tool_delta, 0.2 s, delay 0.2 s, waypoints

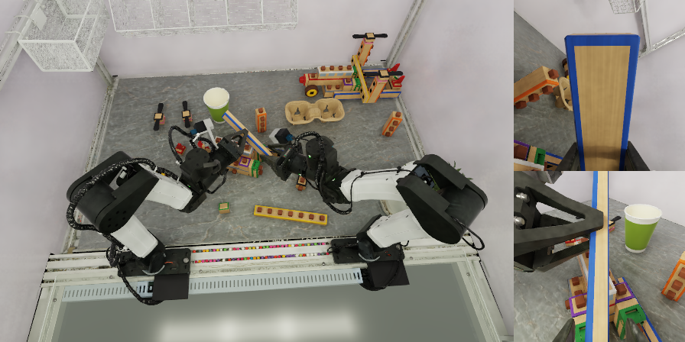R 17 704 435, -79 28 55, 57 2 82, 39. L -57 671 476, 57 1 82, 41 -87 -27, 31. Camera 844, -2 88 47, 100 2 0

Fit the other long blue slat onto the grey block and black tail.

R501498504500501502501 L500499500500500501469
